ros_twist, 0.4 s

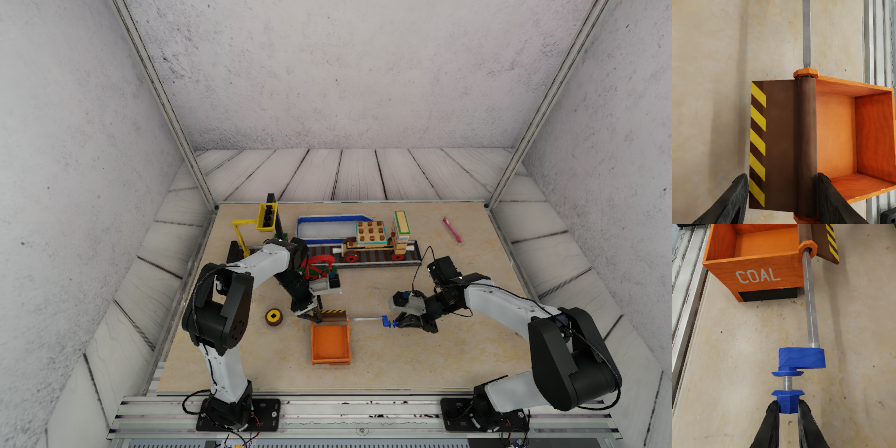R 207 -116 82, -9 71 -70, 100 4 -8, 14. L 238 111 73, -33 -51 -79, -91 -4 41, 49. Camera -125 54 880, 66 1 -75, 0 -100 -1

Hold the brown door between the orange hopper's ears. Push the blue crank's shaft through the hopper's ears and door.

right_twist: {linear: {x: 0.001, y: 0.001, z: 0.002}, angular: {x: 0.00, y: 0.00, z: 0.00}}
right_gripper: {position: 0.000}
left_twist: {linear: {x: 0.000, y: 0.000, z: 0.000}, angular: {x: 0.00, y: 0.00, z: 0.00}}
left_gripper: {position: 0.039}
